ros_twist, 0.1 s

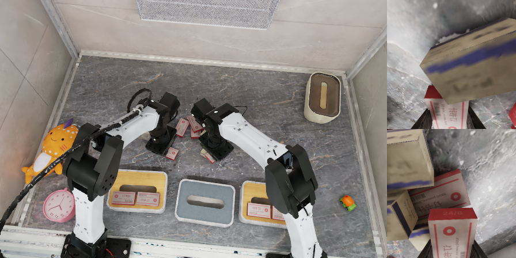R 328 -30 42, -3 -2 -100, -70 -71 3, 38. L 337 139 21, -8 -12 -99, 93 -36 -3, 38. Camera -25 29 917, 45 2 -89, 9 -100 2

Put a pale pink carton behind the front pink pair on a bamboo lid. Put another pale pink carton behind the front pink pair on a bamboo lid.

right_twist: {linear: {x: 0.018, y: -0.023, z: 0.171}, angular: {x: 0.10, y: -0.11, z: 1.09}}
right_gripper: {position: 0.022}
left_twist: {linear: {x: 0.018, y: -0.001, z: 0.158}, angular: {x: -0.06, y: -0.07, z: -1.15}}
left_gripper: {position: 0.022}
